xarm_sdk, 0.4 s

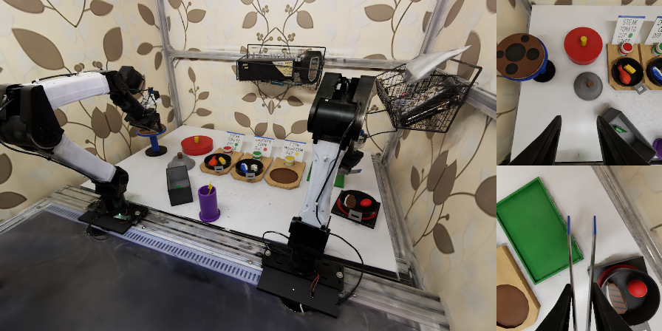R 376 -383 96, 36 -17 -92, -50 -86 -4, 27. L 256 322 200, 57 -1 -82, -1 -100 0, 52. Camera -390 -300 533, 80 29 -52, 34 -94 0
right.set_servo_cartesian([376.0, -383.1, 96.5, -177.4, -23.1, -31.3])
right.set_gripper_position(252)
left.set_servo_cartesian([256.4, 322.4, 199.9, 179.7, -34.5, -0.7])
left.set_gripper_position(473)

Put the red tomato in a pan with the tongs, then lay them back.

right.set_servo_cartesian([481.7, -369.9, 63.0, -180.0, -38.8, -2.2])
left.set_servo_cartesian([256.6, 322.2, 199.9, 179.7, -34.5, -0.7])
left.set_gripper_position(472)
